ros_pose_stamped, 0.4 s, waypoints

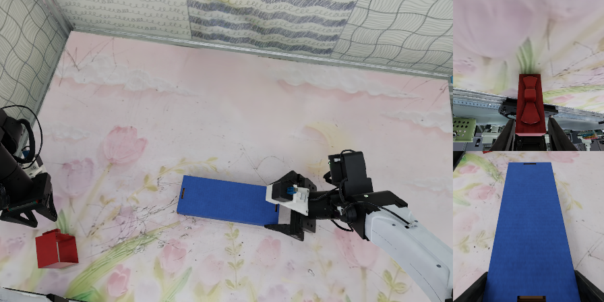R 300 -76 66, -3 80 -60, 100 1 -3, 85. L 197 399 99, -42 -20 -89, 44 -90 0, 37. Camera 150 12 767, 35 4 -94, 15 -99 1
right_pose: {position: {x: 0.2997, y: -0.0757, z: 0.0659}, orientation: {x: -0.634, y: -0.631, z: -0.305, w: 0.328}}
right_gripper: {position: 0.0853}
left_pose: {position: {x: 0.1973, y: 0.3994, z: 0.0991}, orientation: {x: 0.947, y: 0.218, z: -0.232, w: 0.053}}
left_gripper: {position: 0.0369}

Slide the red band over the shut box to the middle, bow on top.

right_pose: {position: {x: 0.3033, y: -0.0756, z: 0.0657}, orientation: {x: -0.628, y: -0.637, z: -0.310, w: 0.322}}
right_gripper: {position: 0.0790}
left_pose: {position: {x: 0.1973, y: 0.3994, z: 0.0991}, orientation: {x: 0.947, y: 0.217, z: -0.232, w: 0.053}}
left_gripper: {position: 0.0373}
